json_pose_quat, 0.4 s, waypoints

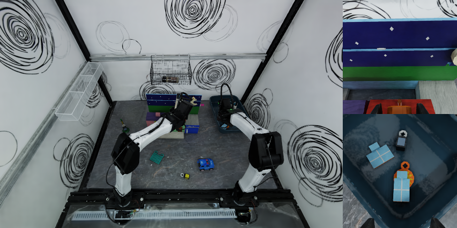R 437 -320 148, 49 -39 -78, -60 -80 3, 56. L 446 7 243, 86 -3 -50, -4 -100 -1, 33. Camera -128 55 890, 64 0 -77, -1 -100 0
{"right": {"position": [0.437, -0.320, 0.148], "rotation": [0.117, 0.896, -0.296, 0.311], "gripper": 0.056}, "left": {"position": [0.446, 0.007, 0.243], "rotation": [0.005, 0.866, -0.018, 0.499], "gripper": 0.033}}

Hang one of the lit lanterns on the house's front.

{"right": {"position": [0.330, -0.236, 0.130], "rotation": [0.080, 0.978, -0.048, 0.185], "gripper": 0.057}, "left": {"position": [0.409, 0.015, 0.258], "rotation": [0.000, 0.874, -0.028, 0.486], "gripper": 0.035}}
